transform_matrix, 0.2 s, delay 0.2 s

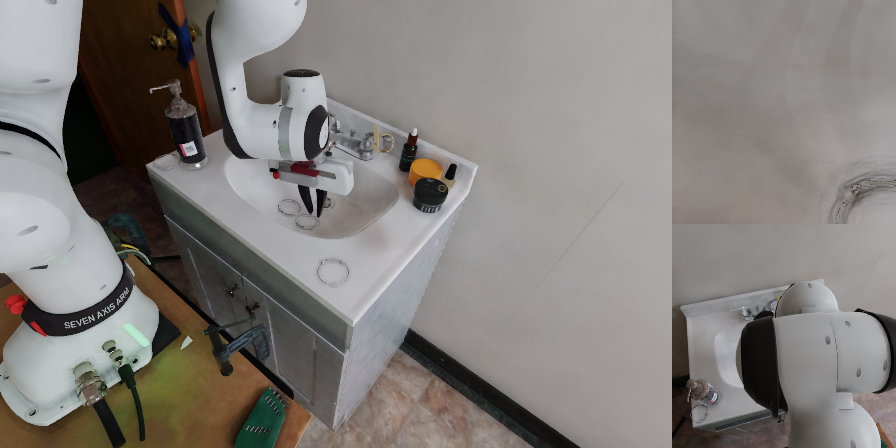R 458 -52 -74, 1 -10 -99, -23 97 -10, 18. Camera -39 -440 534, 58 38 -72, 59 -80 6
matrix: -0.973 -0.230 0.011 0.458 -0.230 0.968 -0.101 -0.052 0.013 -0.101 -0.995 -0.074; gripper: 0.018

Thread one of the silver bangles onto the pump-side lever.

matrix: -0.975 -0.221 -0.014 0.459 -0.218 0.970 -0.111 -0.055 0.038 -0.105 -0.994 -0.104
